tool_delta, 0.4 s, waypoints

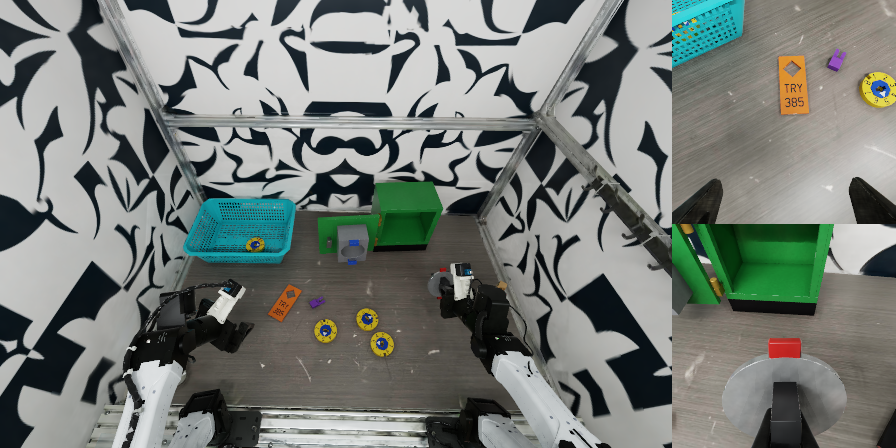R 317 722 380, -16 51 84, 99 4 16, 14. L -246 707 282, 33 77 54, 86 0 -51, 89. Camera 873, 1 76 65, 100 -1 0

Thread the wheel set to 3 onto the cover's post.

R549514391525561490486 L520575537489491532500
